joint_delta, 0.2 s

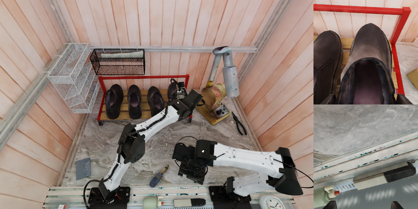R joints 71 79 64 -74 -10 93, 48 -80 131, -16 7 -98, -38 -93 -1, 60. L joints -52 126 122 -40 -45 -38, 443 -61 243, 87 5 -49, 8 -100 4, 67. Camera -120 78 871, 64 -2 -77, -1 -100 1

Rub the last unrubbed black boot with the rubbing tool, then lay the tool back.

R500500500500500500499 L529518486556562540460
